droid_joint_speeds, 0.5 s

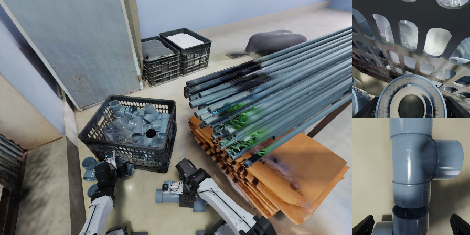R joints 33 71 48 -56 -11 -55, 177 -57 98, 7 27 -96, 100 -2 6, 94. L joints 17 63 25 5 7 4, 326 292 125, 83 14 -53, 17 -99 0, 79. Camera -49 -46 888, 68 1 -73, -2 -100 -3

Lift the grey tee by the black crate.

[0.00, 0.00, 0.00, 0.00, 0.00, 0.00, 0.00, 0.01, 0.00, 0.01, -0.02, 0.01, -0.01, 0.43]
